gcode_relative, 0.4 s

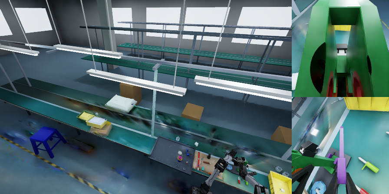R 310 -270 133, 56 -55 -62, -83 -36 -43, 14. L 414 -248 132, -8 -88 -46, -100 9 0, 27. Camera -861 589 1754, 80 25 -54, 30 -95 0

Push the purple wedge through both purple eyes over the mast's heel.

T1 G91 G1 X-3.6 Y-0.7 Z2.4 A0.1 B5.3 C11.0 S0.0
T2 G91 G1 X-0.6 Y0.4 Z-0.1 A0.0 B0.0 C0.0 S0.0
